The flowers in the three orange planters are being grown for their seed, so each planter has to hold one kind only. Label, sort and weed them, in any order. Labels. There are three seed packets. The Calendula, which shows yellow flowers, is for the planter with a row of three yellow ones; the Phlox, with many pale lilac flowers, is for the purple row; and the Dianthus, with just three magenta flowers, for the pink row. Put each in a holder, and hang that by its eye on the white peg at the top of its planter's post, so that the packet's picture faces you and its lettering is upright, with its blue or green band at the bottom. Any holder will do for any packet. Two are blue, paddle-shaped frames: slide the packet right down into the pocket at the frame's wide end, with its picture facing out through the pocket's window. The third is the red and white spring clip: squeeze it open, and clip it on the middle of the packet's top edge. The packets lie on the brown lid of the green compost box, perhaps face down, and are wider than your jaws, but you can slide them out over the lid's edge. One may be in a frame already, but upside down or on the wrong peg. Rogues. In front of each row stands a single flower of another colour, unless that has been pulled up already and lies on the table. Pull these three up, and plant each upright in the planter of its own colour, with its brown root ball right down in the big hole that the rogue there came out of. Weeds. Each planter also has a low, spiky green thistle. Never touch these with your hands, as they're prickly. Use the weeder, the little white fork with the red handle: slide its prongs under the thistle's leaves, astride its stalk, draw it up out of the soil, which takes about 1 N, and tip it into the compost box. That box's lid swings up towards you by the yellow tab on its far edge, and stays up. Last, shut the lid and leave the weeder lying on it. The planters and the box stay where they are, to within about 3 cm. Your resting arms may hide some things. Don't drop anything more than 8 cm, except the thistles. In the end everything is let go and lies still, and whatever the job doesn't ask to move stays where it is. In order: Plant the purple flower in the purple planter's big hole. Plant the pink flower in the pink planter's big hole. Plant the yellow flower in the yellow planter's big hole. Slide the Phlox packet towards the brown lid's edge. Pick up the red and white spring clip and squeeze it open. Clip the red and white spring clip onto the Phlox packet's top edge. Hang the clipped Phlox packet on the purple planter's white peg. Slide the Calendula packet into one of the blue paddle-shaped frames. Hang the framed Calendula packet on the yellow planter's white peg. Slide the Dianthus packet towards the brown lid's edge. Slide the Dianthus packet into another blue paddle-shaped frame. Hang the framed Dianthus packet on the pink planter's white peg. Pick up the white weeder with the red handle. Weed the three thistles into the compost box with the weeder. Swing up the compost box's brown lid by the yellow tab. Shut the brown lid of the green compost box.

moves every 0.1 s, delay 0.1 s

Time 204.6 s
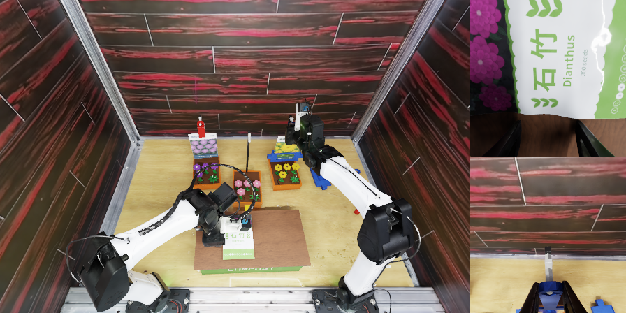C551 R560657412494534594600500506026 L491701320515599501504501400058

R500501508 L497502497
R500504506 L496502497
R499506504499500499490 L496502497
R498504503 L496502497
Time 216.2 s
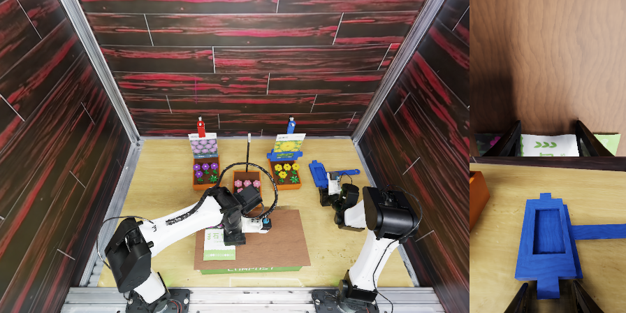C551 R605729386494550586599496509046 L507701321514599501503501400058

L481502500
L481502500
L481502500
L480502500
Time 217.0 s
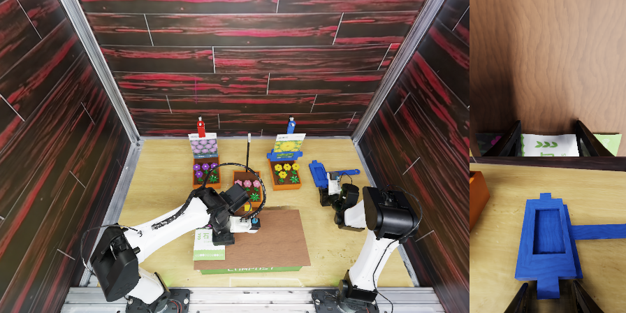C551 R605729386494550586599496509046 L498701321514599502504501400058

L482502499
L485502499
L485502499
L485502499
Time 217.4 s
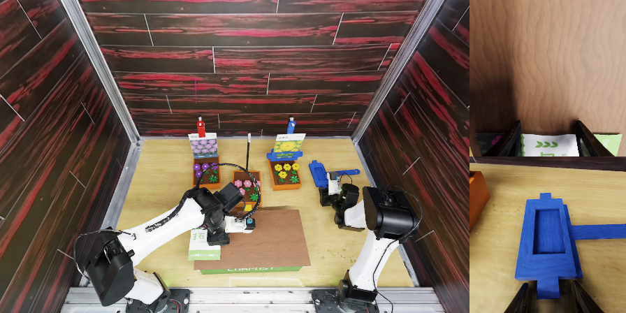C551 R605729386494550586599496509046 L494701321514599502503501400058

L485502499
L488502498
L491502498
L493502499
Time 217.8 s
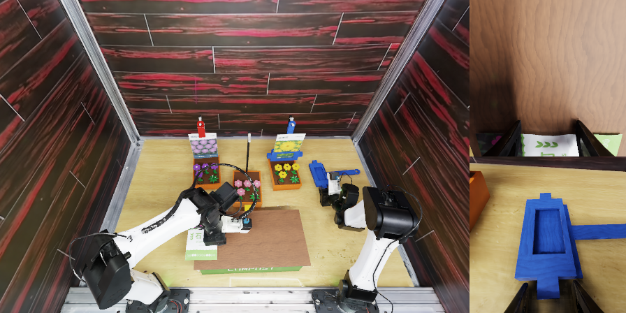C551 R605729386494550586599496509046 L492701321514599502503501400058

L493502499
L493502499
L494502499
L495502498
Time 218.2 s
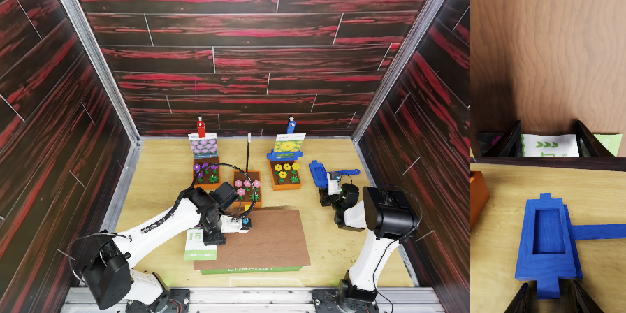C551 R605729386494550586599496509046 L491701321514599501503501400058

L496502498
L497502498
L497502499
L498502499
R500500500500500500464 L504499498
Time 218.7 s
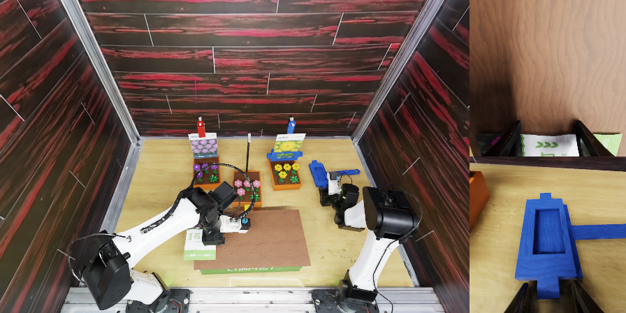C551 R605729386494550586599496509046 L491701321514599501503500400058

R500500500500500500464 L511495499
R500500500500500500480 L510487497
R500500500500500500491 L510480497498499502500
R500500500500500500491 L509471494496498499500
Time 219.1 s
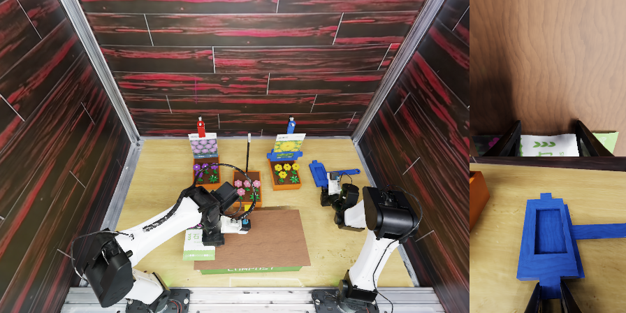C551 R605729386494550586599496509019 L490701320509600498503498400058

R500500500500500500491 L508467493494497497500
R500496500 L509467494491494492500
R500493499 L511468496488490487500
R500482499 L511471502487486484500
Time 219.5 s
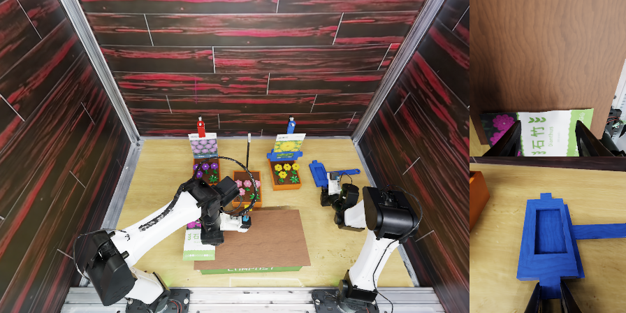C551 R605729386494550586599496509019 L489691318510599491506491401058

R500471499 L511473506487483482500
R500470500 L510477508487482481500
R500473502 L509478510488481481500
R501484501 L507480511490480481494
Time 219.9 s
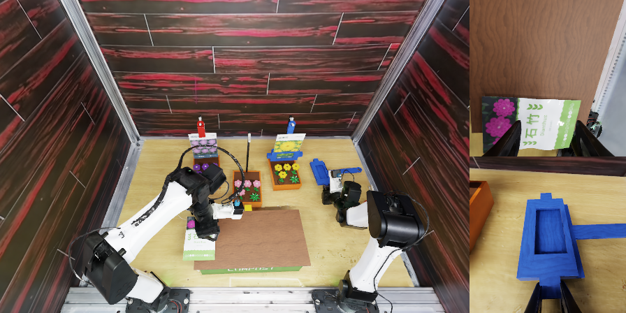C551 R605724386495551586600496509019 L487687319522596483521478405058

R500492499 L506480513491479482494
R501491500 L503482513492478482494
R501488502 L501483512493478483500
R501487502 L498485511494478483500
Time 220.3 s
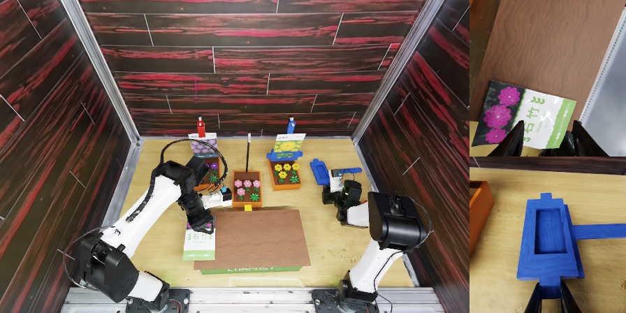C551 R605724385494553585600496509019 L483684323539590480541463416051

R501486503 L496487510494478484500
R501487503503500500490 L493489511495479483495
R501491502 L492491512496479483495
R501496502 L490493513498480482495
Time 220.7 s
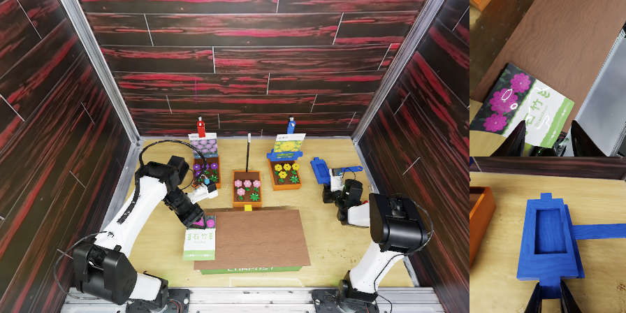C551 R605721386494551586600496509019 L478684325550585482554453430047

L490494514500481482500
L488495515503482481495
L487496516505484480500
L486497516507485479500
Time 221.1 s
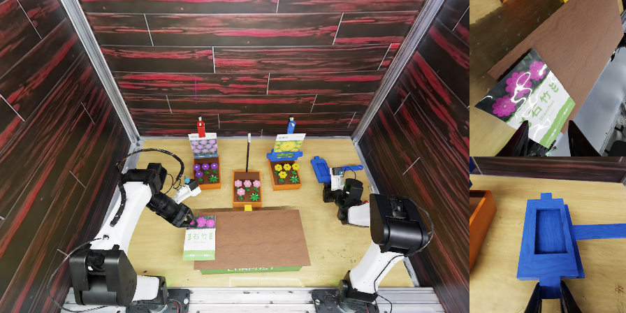C551 R605721386495551586600496509019 L470687326563577489562441448042

L486498516509485479500
L487499514509485478500
L486500513508485478500
L487500514507485478500
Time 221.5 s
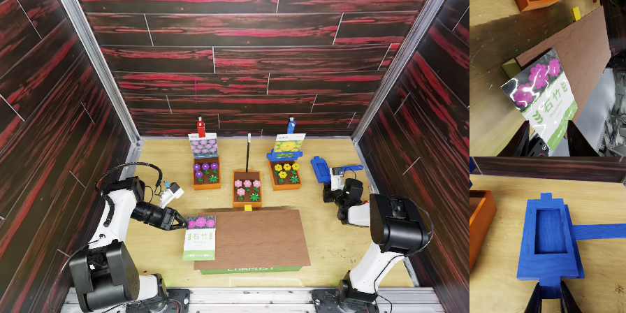C551 R605721386494551586599496509019 L463690326576565502560430462041

L487502513505485478500
L489502512503485479500
L489501511502484479500
L489499512501483479500
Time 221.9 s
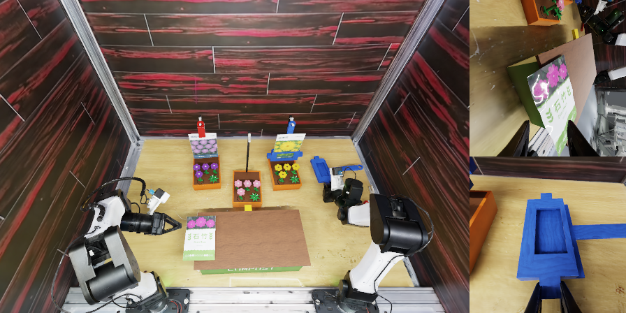C551 R605721386494550586599496509019 L457694327585550514552419474041

L488499512500483479500
L488500512500482480500
L488500512499481480500
L491501512498481482500
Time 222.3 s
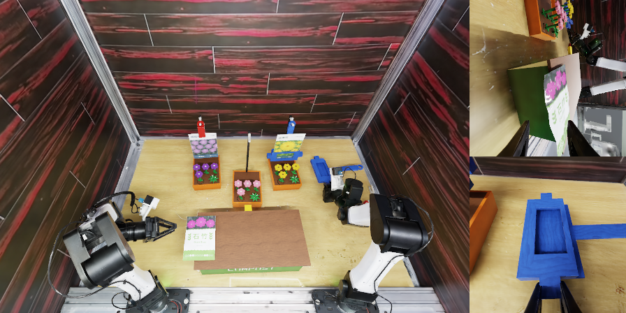C551 R605721386494550586599496509020 L454698327590534527538408488041

L492502513497480483500
L498500512499485487500
L501499512501489492500
L503498512501493495500
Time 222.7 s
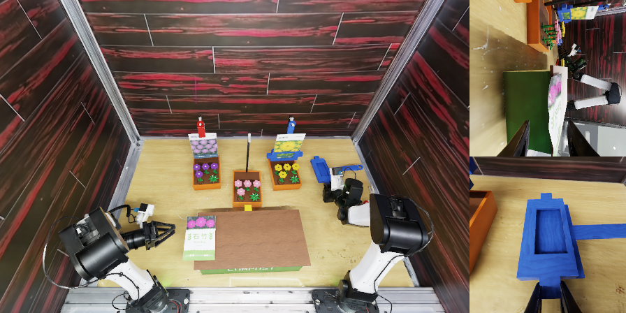C551 R605721386494550586599496509020 L453699327590522538525403499041

L504498510501494497500
L503497510502496498500
L503496509503496499500
L504496510504497499500
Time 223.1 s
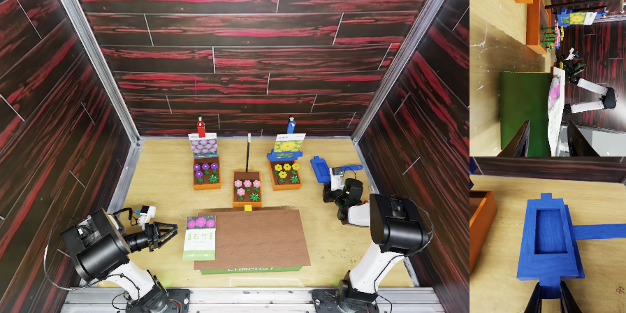C551 R605721386494550586599496509020 L455700327589521541522402502041

L504496509504497499500
L501495510504497499500
L498495510504497499500
L498495510504497499500
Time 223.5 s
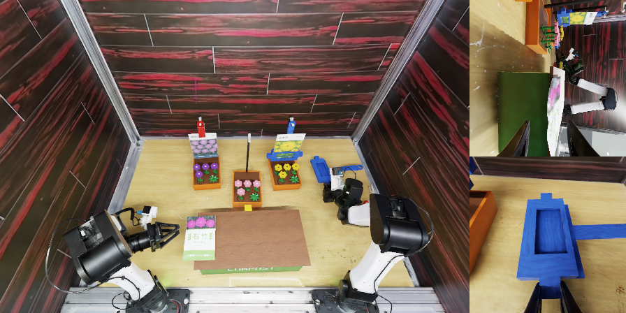C551 R605721386494550586599496509020 L457700327589520541521402503041

L498495510504498499500
L498495510504498499500
L498496508503498500500
L497497507
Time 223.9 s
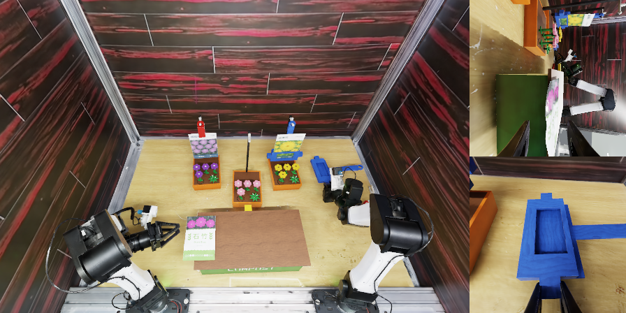C551 R605721386494550586599496509020 L457700328589519542520402501041

L497498505
L498498503
hold
hold
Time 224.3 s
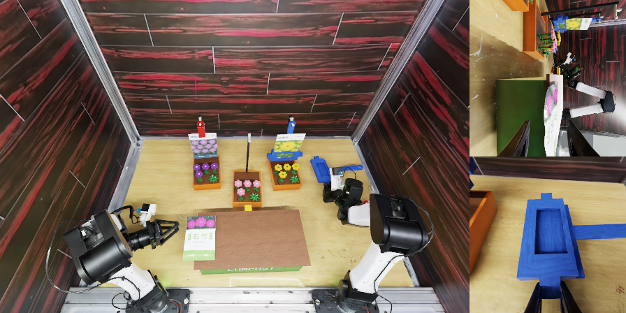C551 R605721386494550586599496509020 L456699329588518544520402500041

hold
hold
hold
L509500500
L515500500
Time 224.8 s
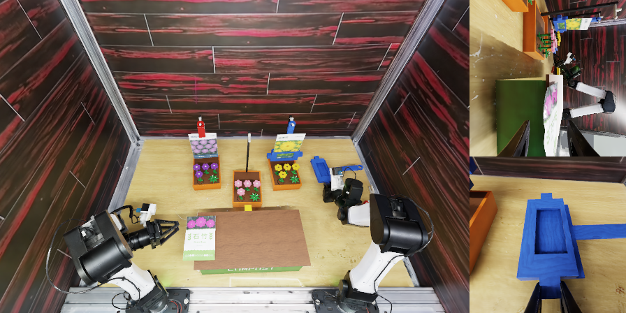C551 R605721386494550586599496509020 L456699329588519544521402500041

L516500500
L514502501498499498500
L510504503497498497500
L510504502497498497500
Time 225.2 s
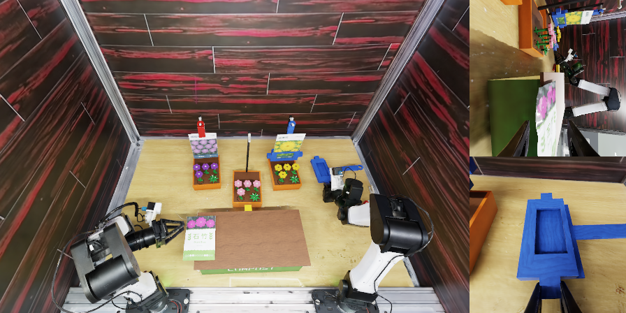C551 R605721386494550586599496509020 L462698329589520542523403498041

L507503503498498497500
L506502503499498497500
L506502503499498497500
L508502502499498497500
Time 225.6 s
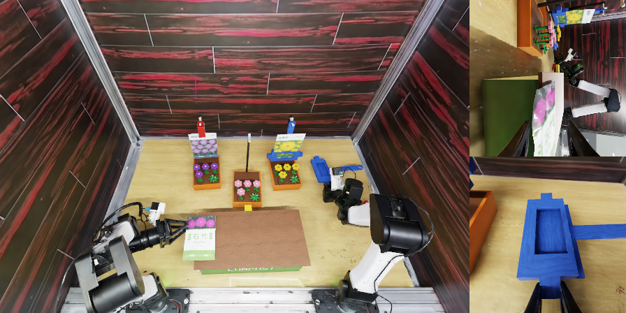C551 R605721386494550586599496509020 L464698329589520542522403499041

L506502503
L503501504
L499502505
L499502503
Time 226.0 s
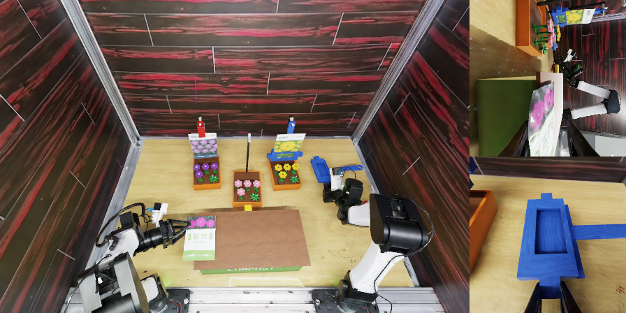C551 R605721386494551586599496509020 L466698329588520543522402500041

L500502501
L500502500
L501502500
hold
